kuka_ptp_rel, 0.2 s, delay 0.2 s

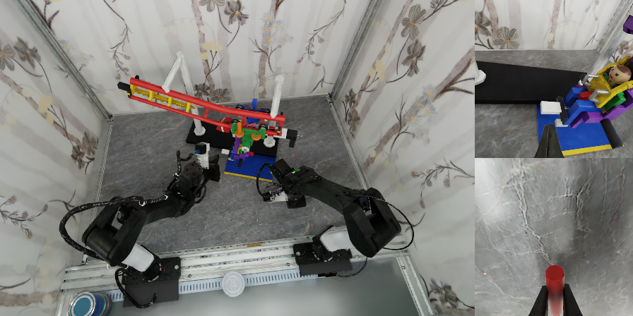R joints 28 79 41 -50 15 -61, 203 -246 41, 13 -21 -97, 99 0 14, 14. L joints -39 91 35 40 -7 -18, 356 43 147, 81 -51 -29, -46 -86 24, 0. Camera -129 -4 961, 50 -3 -86, -10 -99 -2

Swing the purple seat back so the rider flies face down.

R: PTP_REL {A1 0.02, A2 -0.09, A3 0.02, A4 -0.05, A5 0.00, A6 0.02}
R: GRIP(1.4)
